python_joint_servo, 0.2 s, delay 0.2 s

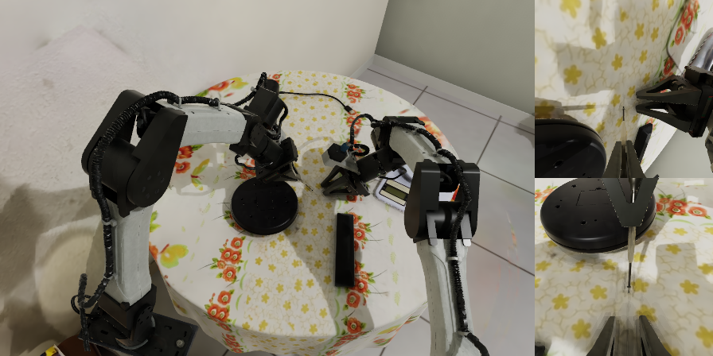R joints 15 159 137 -80 -55 -102, 429 -15 13, -33 76 -56, 93 37 -4, 22. L joints -17 112 75 -27 29 -46, 404 62 65, 22 -57 -79, 30 -73 61, 5. Camera -113 -15 712, 60 17 -78, 27 -96 0
right.servo_j([0.258, 2.775, 2.396, -1.403, -0.957, -1.778])
right.gripper.move(0.022)
left.servo_j([-0.298, 1.959, 1.305, -0.466, 0.501, -0.794])
left.gripper.move(0.005)

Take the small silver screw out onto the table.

right.servo_j([0.259, 2.744, 2.417, -1.407, -0.965, -1.780])
right.gripper.move(0.023)
left.servo_j([-0.300, 1.959, 1.304, -0.458, 0.503, -0.799])
left.gripper.move(0.000)
